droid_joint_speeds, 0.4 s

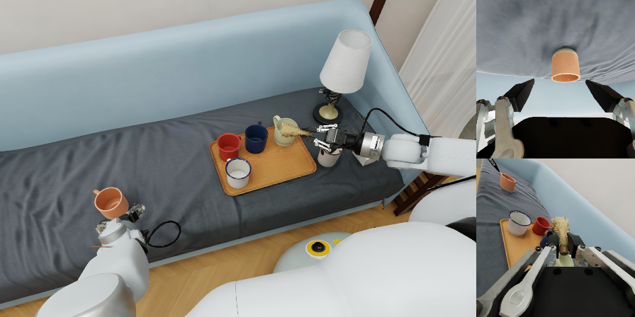R joints -41 50 -31 95 4 3 5, 510 30 230, 67 71 -23, 69 -47 55, 19. L joints 6 -11 79 -73 76 9 2, 467 646 122, 70 18 -69, -25 97 1, 97. Camera 12 406 974, 52 -17 -84, -31 -95 0

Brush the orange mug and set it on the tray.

[0.00, 0.00, 0.00, 0.00, 0.00, 0.00, 0.00, 1.00, 0.24, -0.15, -0.29, 0.22, -0.07, -0.04, 0.04, 0.01]
